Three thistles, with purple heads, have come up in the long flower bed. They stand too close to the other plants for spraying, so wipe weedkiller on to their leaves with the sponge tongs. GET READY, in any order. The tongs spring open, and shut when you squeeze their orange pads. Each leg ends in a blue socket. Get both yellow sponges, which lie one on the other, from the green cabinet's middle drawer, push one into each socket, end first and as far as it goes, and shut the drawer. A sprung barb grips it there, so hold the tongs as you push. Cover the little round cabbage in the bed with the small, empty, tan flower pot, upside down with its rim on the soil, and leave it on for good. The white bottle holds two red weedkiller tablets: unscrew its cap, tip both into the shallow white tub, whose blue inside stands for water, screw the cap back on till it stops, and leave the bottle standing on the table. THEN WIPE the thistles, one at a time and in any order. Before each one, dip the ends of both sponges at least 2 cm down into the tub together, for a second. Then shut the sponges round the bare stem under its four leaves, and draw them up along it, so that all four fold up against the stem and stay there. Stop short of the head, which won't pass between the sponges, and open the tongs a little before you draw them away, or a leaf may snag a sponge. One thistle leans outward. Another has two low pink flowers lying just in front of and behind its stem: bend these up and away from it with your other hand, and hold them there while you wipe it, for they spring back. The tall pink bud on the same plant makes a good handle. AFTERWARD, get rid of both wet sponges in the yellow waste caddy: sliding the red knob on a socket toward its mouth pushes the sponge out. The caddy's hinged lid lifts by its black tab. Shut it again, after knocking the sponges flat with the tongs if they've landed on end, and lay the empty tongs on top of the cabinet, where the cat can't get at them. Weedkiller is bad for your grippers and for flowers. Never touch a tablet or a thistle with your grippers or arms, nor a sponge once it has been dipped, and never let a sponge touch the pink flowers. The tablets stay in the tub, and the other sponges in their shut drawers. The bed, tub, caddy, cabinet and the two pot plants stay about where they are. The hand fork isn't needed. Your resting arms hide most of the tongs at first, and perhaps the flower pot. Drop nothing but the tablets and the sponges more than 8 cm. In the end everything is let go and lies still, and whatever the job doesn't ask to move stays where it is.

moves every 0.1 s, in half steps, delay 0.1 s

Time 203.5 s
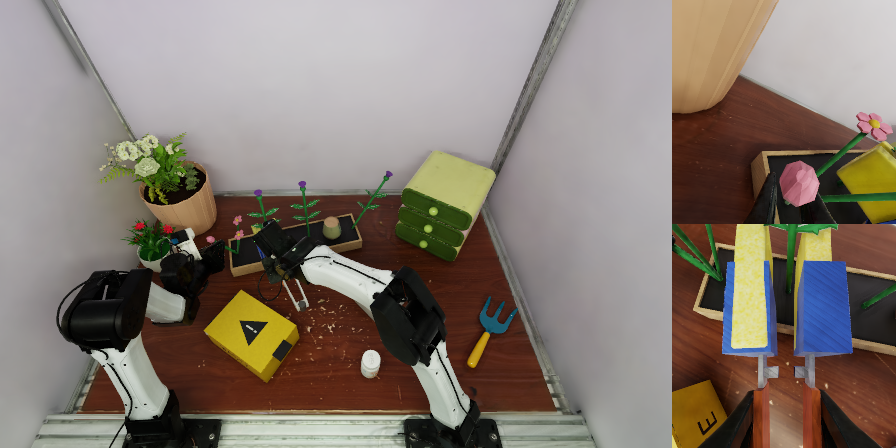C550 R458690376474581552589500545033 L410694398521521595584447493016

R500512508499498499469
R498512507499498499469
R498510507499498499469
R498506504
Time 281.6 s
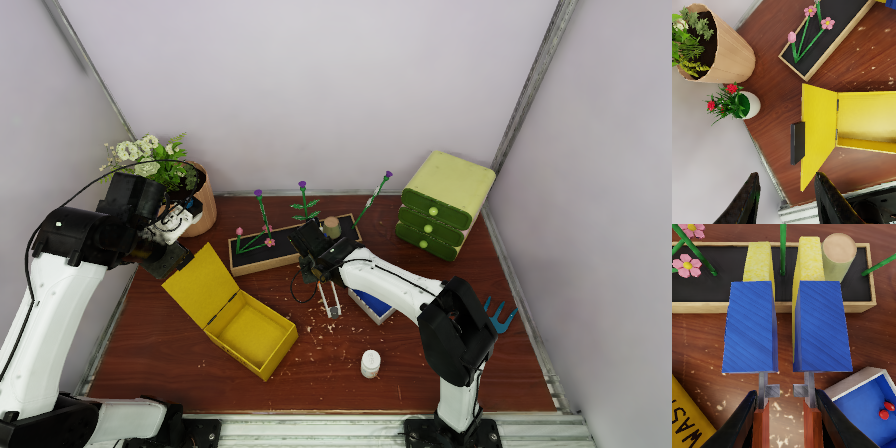C550 R484684372487583555597499525042 L412638350490587548578537450042

hold
R496508510
R491514522497498500500
R486518541
R483522555
R487526565
R490522570
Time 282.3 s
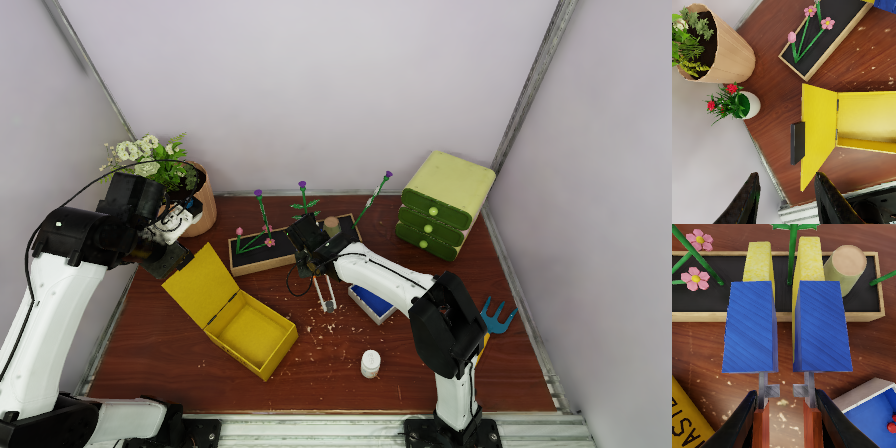C550 R480685378485582555597500526042 L412638350490587548578537450042

R490518565
R492516555
R496518531
R501518516
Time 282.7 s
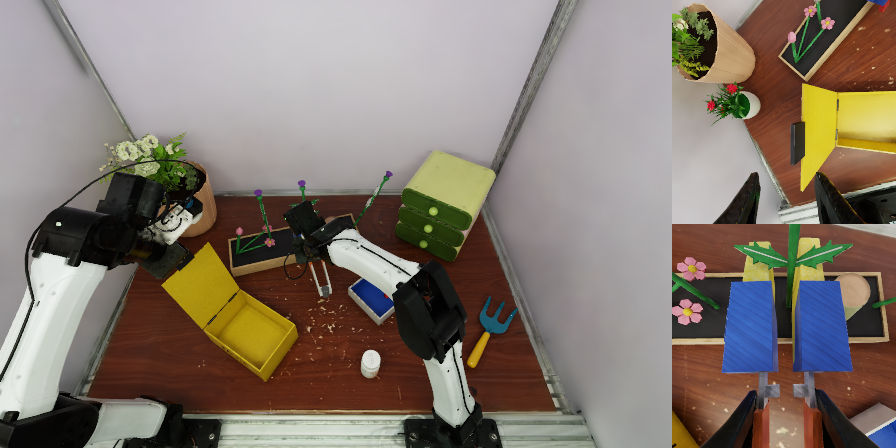C550 R478685387485582555597500526042 L412638350490587548578537449042

R504518507496498498460
R503516506496500498460
R503514506496500498469
R501514507497500500469
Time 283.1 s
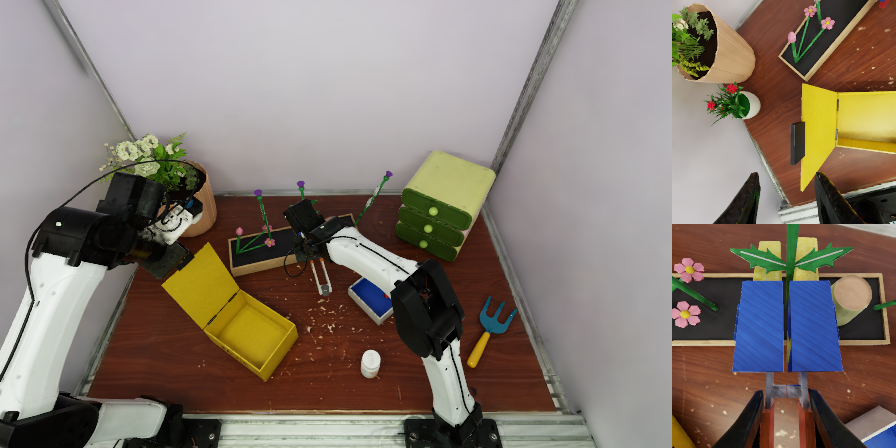C550 R478685388485583554597500526033 L412638350490587548578537449042

R503514506497500500469
R501512504
R500508503
R499504501
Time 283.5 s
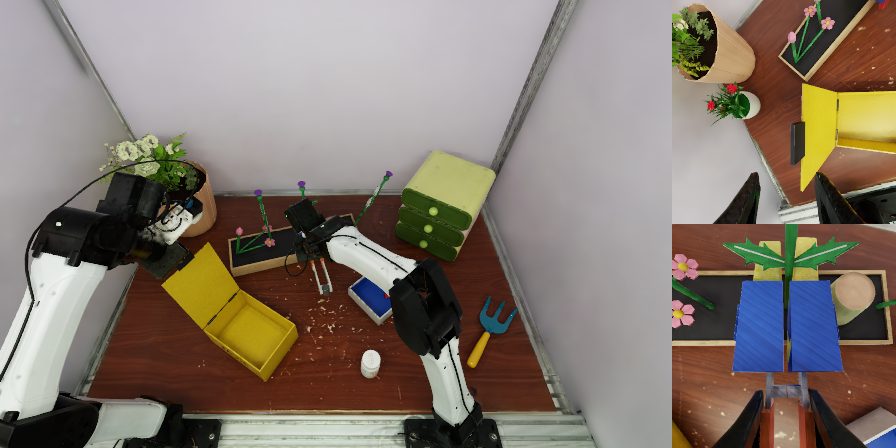C550 R478687388486584553597500526033 L412638350490587548578537449042

hold
R500480503
R500462503
R499446501
R501442499
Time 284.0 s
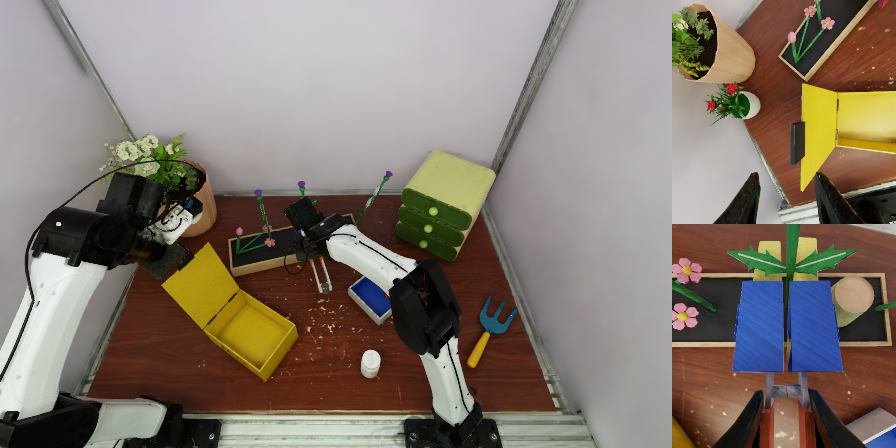C550 R478685388485584553597501526033 L412638350490587548578537449042

R501440499
R500430503
R500426503
R503430500
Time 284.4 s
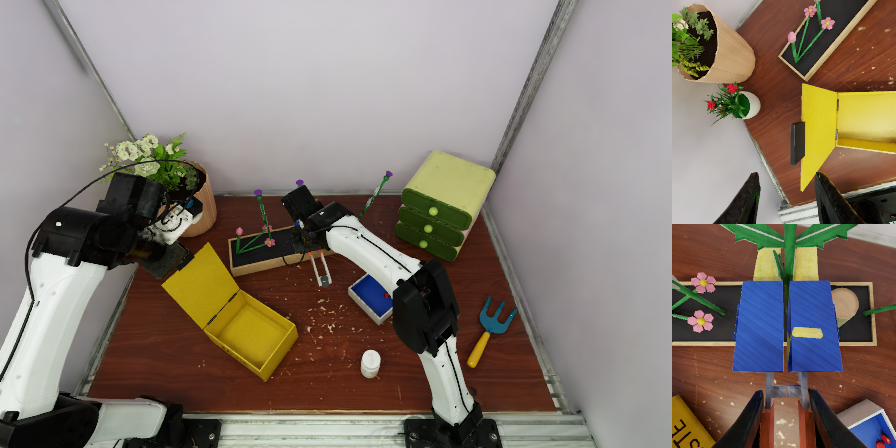C550 R477676389485584552596501526033 L412638350490587548578537449042

R506446494
R507450496
R507446496
R510446493
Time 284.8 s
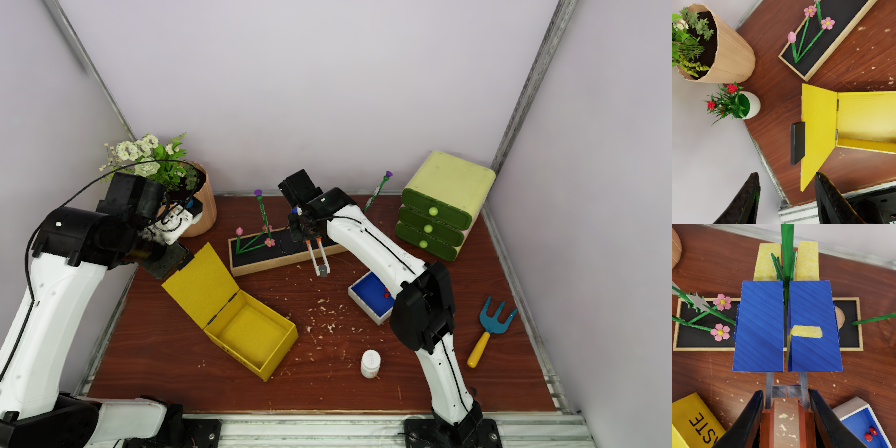C550 R477666390484583554596502526033 L412638350490587548578537449042

R510468490497500494490
R513492488496502493490
R513510488495502491490
R513514490495502491490
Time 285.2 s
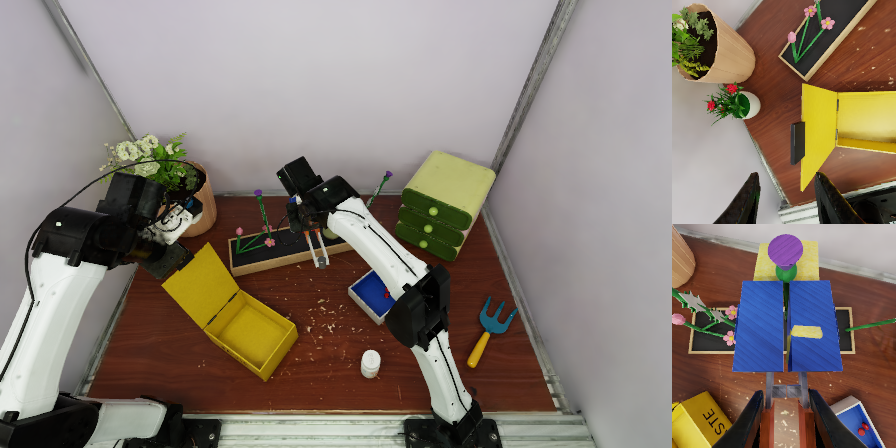C550 R477659390483582555596503527033 L412638350490587548578537449042

R510512493496502493514
R509510495497502494508
R506506497499502496506
R504502499
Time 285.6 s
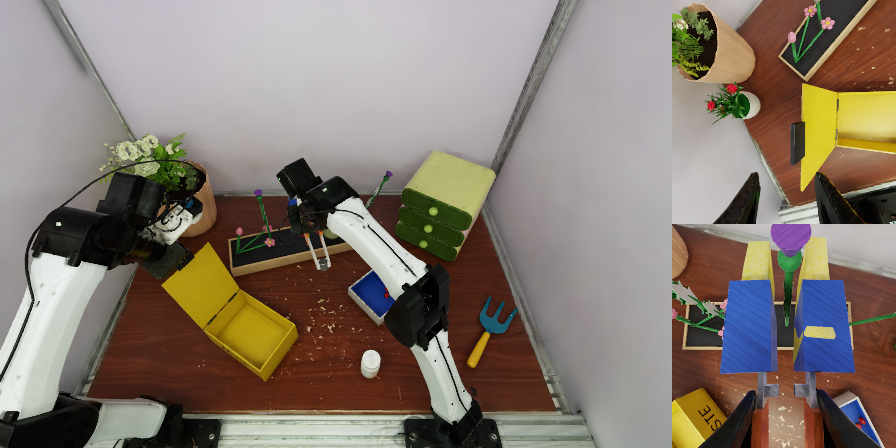C550 R478661389485583553596501526043 L412638350490587548578537449042

hold
hold
hold
hold
